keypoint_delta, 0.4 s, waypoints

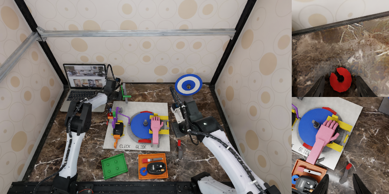R 155 678 378, -19 87 46, 93 0 38, 42. L -194 855 752, 19 71 68, 96 0 -27, 56. Camera 879, 0 76 65, 100 0 0

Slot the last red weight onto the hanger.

R500500500496500498504500502 L500511502506498498498499502
